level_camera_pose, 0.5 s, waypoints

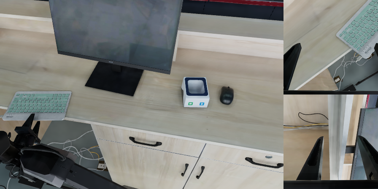R -432 690 444, 2 1 100, -1 -100 1, 48. L -603 504 441, 47 43 78, 68 39 -62, 105. Camera 690, -1 77 64, 100 1 0
R392672361502501600499400501048 L349626360547543578568539438105

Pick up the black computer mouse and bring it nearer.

R404662351500508600515401508048 L349626360547543578568539438106
